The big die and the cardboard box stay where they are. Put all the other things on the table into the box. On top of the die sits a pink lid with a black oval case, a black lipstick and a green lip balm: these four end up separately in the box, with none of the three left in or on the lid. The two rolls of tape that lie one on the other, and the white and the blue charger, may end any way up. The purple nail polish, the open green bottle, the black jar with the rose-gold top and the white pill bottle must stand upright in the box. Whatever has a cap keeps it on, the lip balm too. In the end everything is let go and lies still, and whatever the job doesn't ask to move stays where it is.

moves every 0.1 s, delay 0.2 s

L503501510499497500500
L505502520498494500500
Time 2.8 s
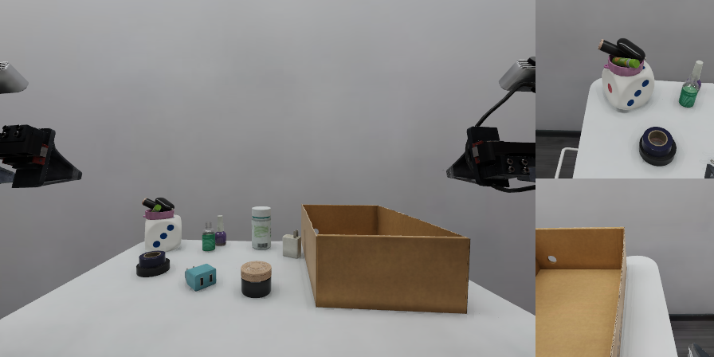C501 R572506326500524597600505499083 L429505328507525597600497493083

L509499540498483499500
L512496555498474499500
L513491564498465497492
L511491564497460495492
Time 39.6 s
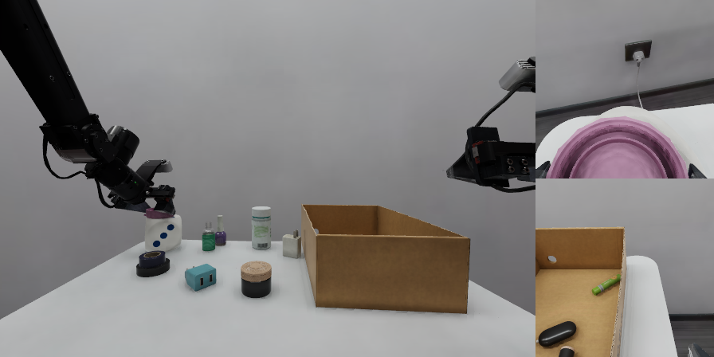C501 R572506326500524597600505499083 L434530398522560577596500473066

hold
hold
L504491499
L509482498
L529477494500502500490
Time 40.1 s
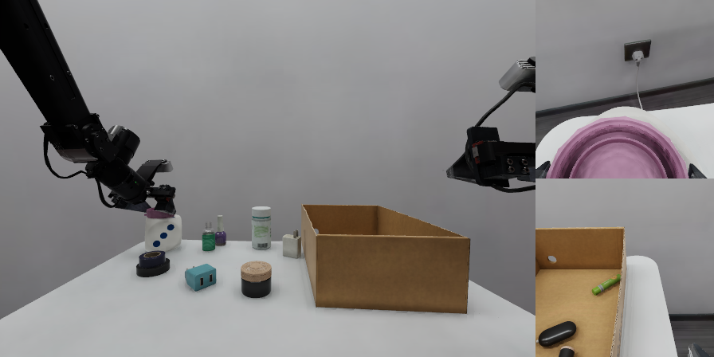C501 R572506326500524597600505499083 L434529397522561577596500473066

L545479490499504500490
L563486485499506500490
L568491484499507500490
L571493484499508499490
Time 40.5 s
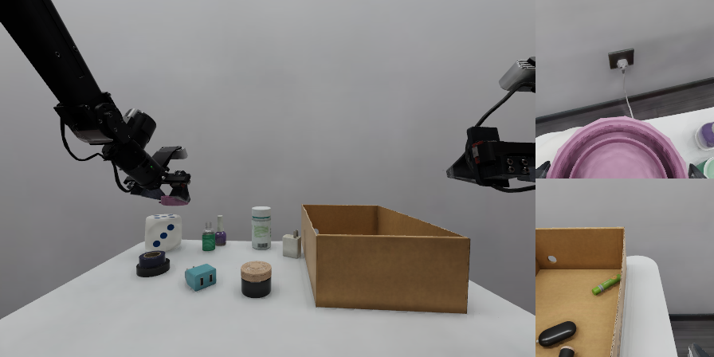C501 R572506326500524597600505499083 L450520394526560576594501467066

L570493485499509499490
L570492486499509500490
L570494485499510500490
L570497483499510501490
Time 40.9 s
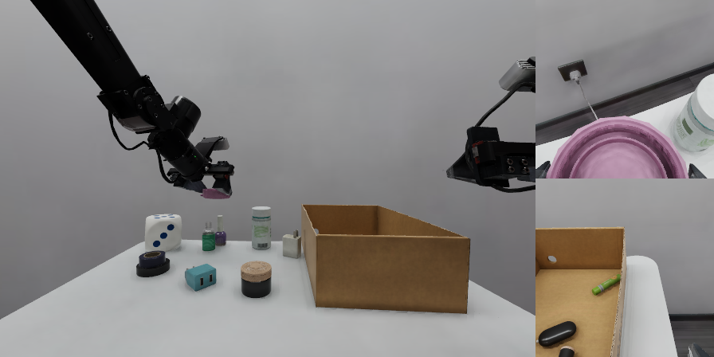C501 R572506326500524597600505499083 L479515389537559572589500454066

L569497484499510501490
L570497484499511501490
L570498484498511500490
L570502484498510501490
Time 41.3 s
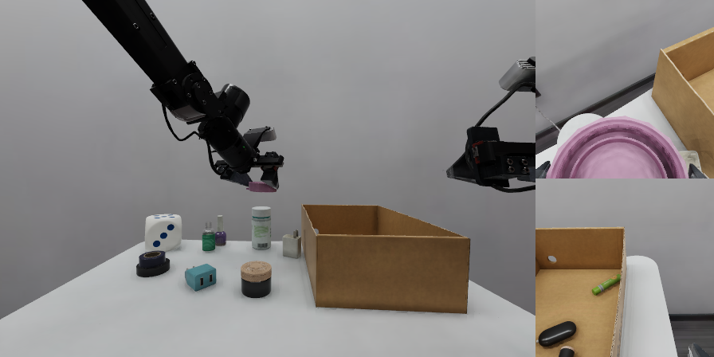C501 R572506326500524597600505499083 L507512383548559565580501441066

L570505484499510501490
L569513484499509501490
L569518485499508501490
L563532486499506501490
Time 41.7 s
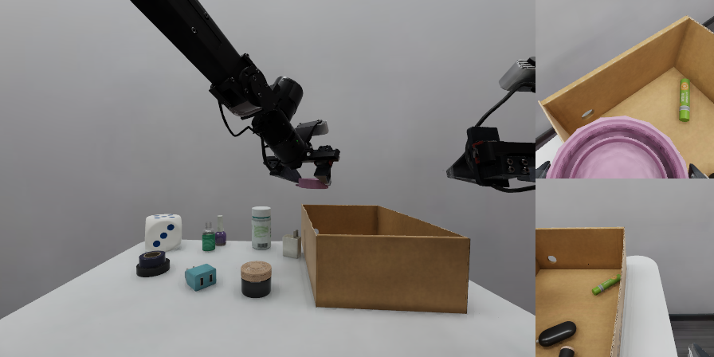C501 R572506326500524597600505499083 L536511377557558557571500429066

L558542487499506501490
L542555492499503501490
L529561495
L515551501
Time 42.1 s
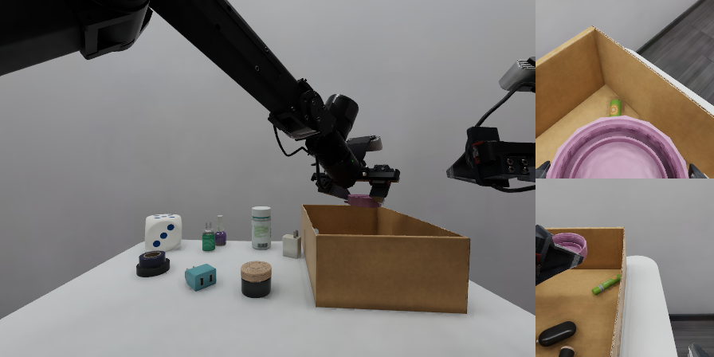C501 R572506326500524597600505499083 L559526371562560551564500423066

L507540503
L504526504
L502520504
L501516503
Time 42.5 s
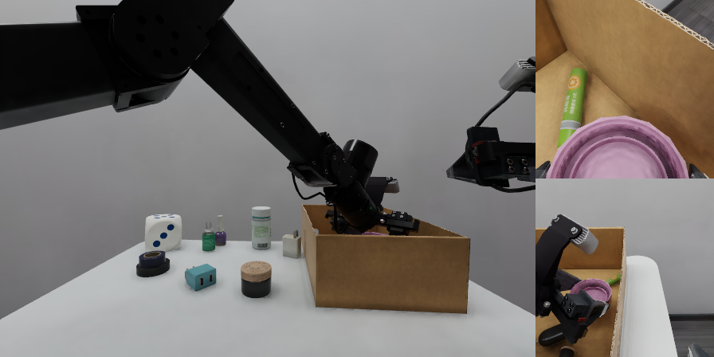C501 R572506326500524597600505499083 L562543370561561551564500423066

L500513503
L500508503500499500514
L500504502500499500514
L499502502500499500512
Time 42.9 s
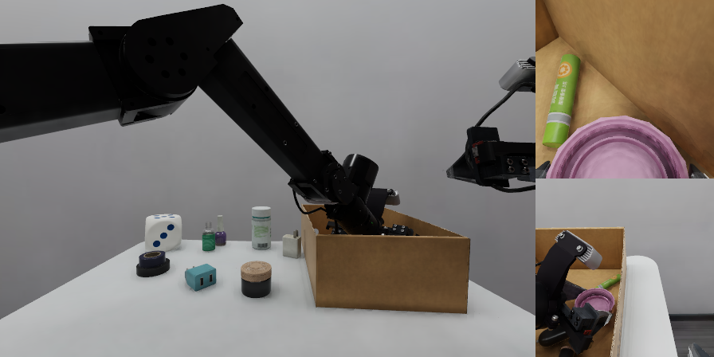C501 R572506326500524597600505499083 L563548371561560551564500423066

L498504501
L498504501
L498504501
L498504501
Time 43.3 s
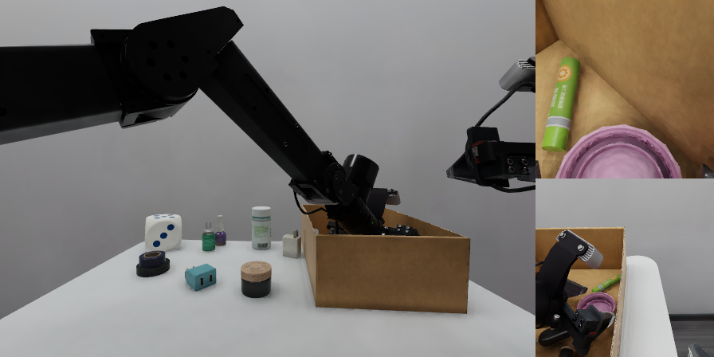C501 R572506326500524597600505499083 L563547371561560552564500423078

L498503501
L499503501
hold
hold
hold
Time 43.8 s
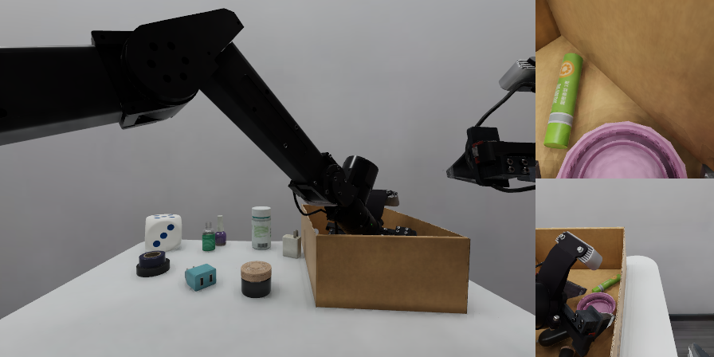C501 R572506326500524597600505499083 L562548371561560552565500424078

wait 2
L500491499
L499484498
L493465497499499500500
L489447496
L472440492500496500500
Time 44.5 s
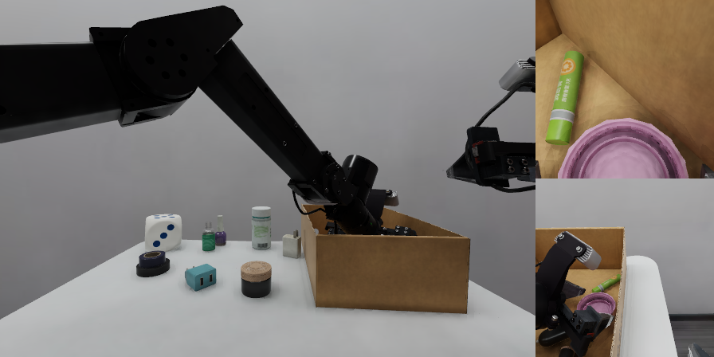C501 R572506326500524597600505499083 L561545370560561551565500424078

L457446488499493501500
L443461486498491502500
L436470484498490501500
L432480484499489501500
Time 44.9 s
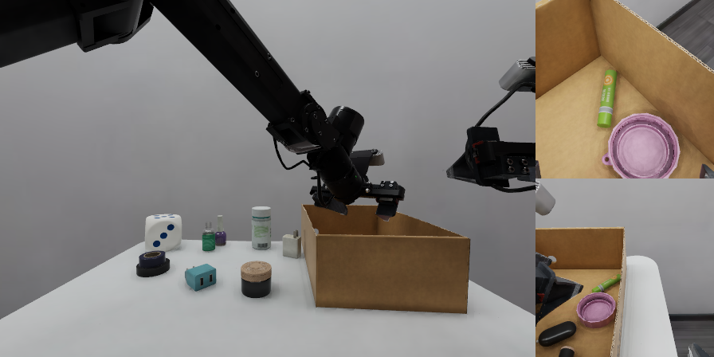C501 R572506326500524597600505499083 L547524366556562555570500429078

L431484484499489500500
R491501503499499500500 L431487483499489500500
R481502505499498500500 L430489483499488501500
R464502510499496501500 L431489483499487501500
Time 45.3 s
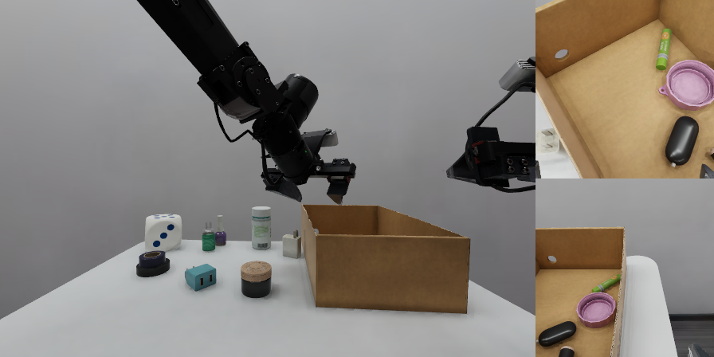C501 R571507326500526597600504499083 L520518359547564561579500439078

R453502514499495501500 L430491483498487501500
R442502518499492501500 L429492482498487501500
R436497521500490503500 L428494481497487502500
R430495522499488503500 L428495480497487502500
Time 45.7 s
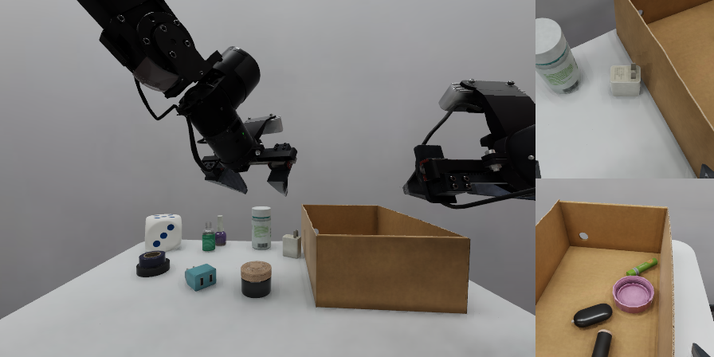C501 R553512329490534593599500511083 L494513353536565567588500453078

R429497521498486503500 L428496480496487502500
R429501520496484501500 L428497479496488502500
R429505518494482499500 L429497478496489502500
R427506517494481498500 L430498477495490502500
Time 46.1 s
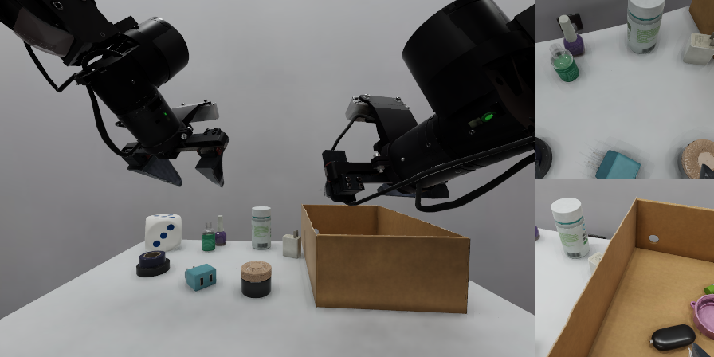C501 R526513338473538588596502529083 L466508346523566571595499470078

R428508515493480496500 L430498476495491503500
R429510514493480494500 L431499475495493503500
R429510514494480494500 L433499475495495502500
R431515513494481494500 L445501478495498502500
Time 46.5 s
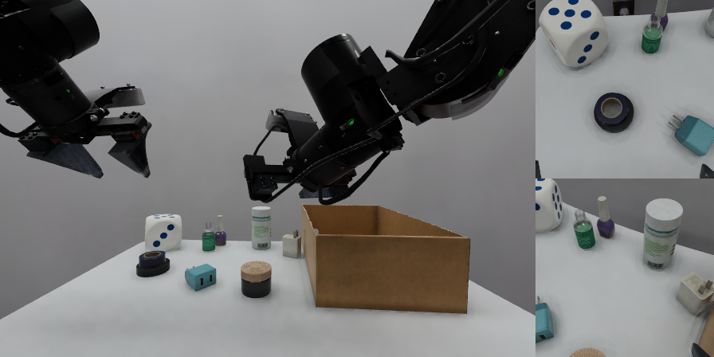C501 R498515346454546576586502550083 L438504339511568573599500486078

R432519513495481493500 L456501480495500501500
R437529511495483493500 L472502486496502500500
R440536510496484494500 L482500490498503500500
R455541507497488495500 L495501494499504500500
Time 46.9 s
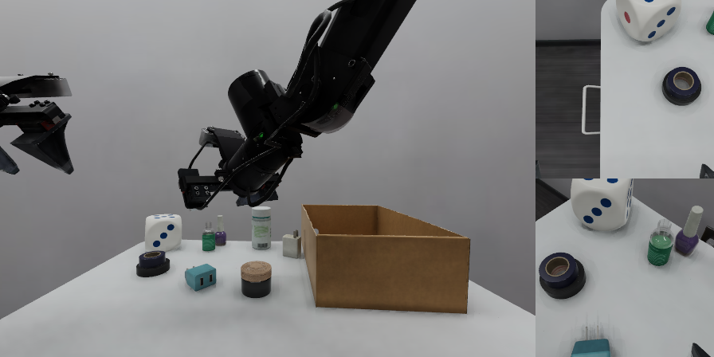C501 R472522353442554561573501568083 L418503333504570571600500494078

R468539504498490496500 L501501497499503500500
R481529502499493497500 L504502498
R488520501499495499500 L503502498
R494508500 L503502498
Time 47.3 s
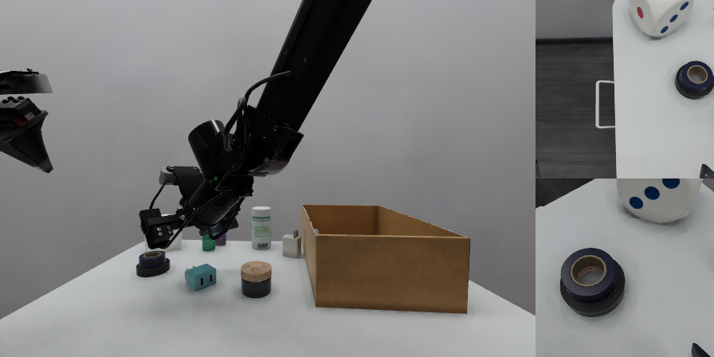C501 R459538355439560551564500577083 L416503332505570571600501492078

R497500500 L503502499
R498496501 L503502499
R498496501
R498496500
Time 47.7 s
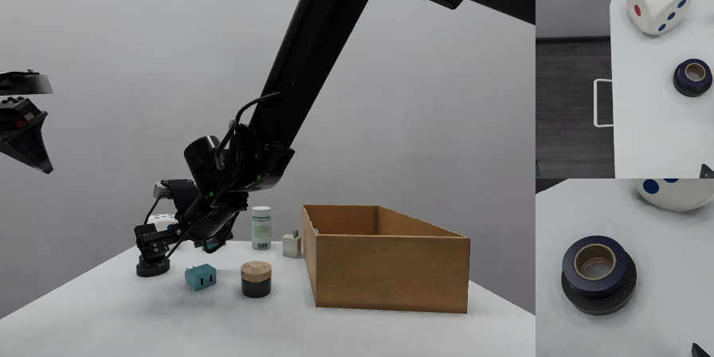C501 R457541355438561550563500578083 L416503331506571570600500491078

R499497500
R499497500
R499497500
R500498500
